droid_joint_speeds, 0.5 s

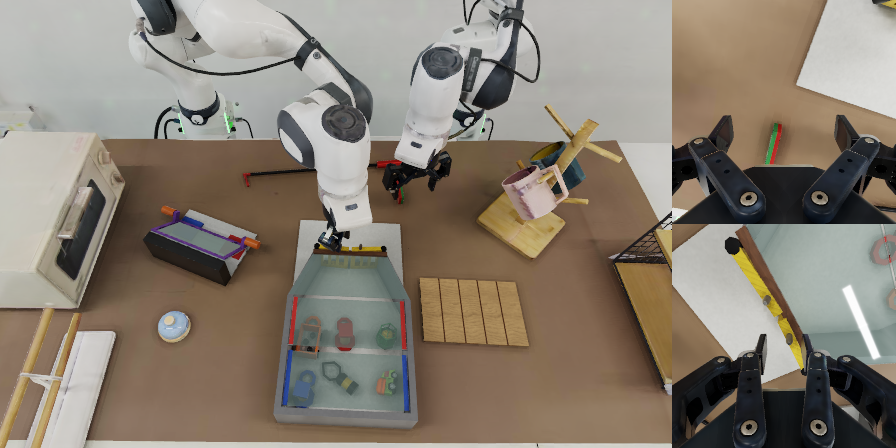R joints 25 30 13 -84 -6 114 -19, 555 13 111, -3 0 -100, 86 -52 -3, 35. L joints 8 -11 -41 -135 -7 128 -40, 428 182 118, 1 1 -100, 28 -96 0, 88. Camera 1060 -9 886, -58 1 -82, 1 100 1

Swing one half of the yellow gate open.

[-0.01, 0.09, -0.09, 0.17, 0.04, -0.06, 0.47, 0.60, -0.01, 0.12, 0.08, 0.15, 0.09, -0.05, 0.74, 0.00]
